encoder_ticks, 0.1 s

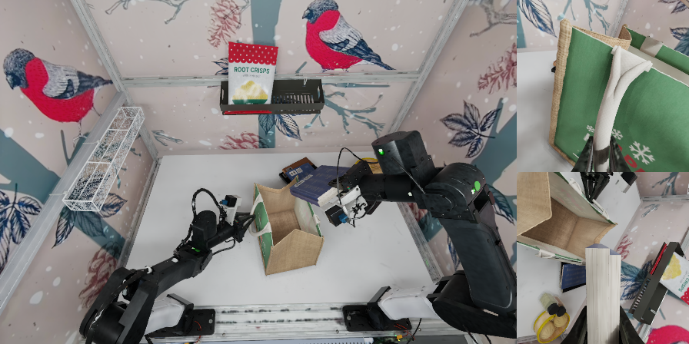R joints 37 78 120 -87 -3 -96, 220 -135 421, 52 48 -71, 51 49 70, 23. L joints -26 72 21 36 27 -11, 290 86 167, 59 -77 -25, -71 -64 31, 13. Camera -121 56 899, 64 0 -77, -2 -100 -2
2471,2930,3415,1055,2009,961,23,1755,2866,2282,2458,2356,1919,13

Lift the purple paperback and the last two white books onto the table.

2468,2865,3325,1128,2123,1054,0,1823,2865,2292,2435,2419,1945,0
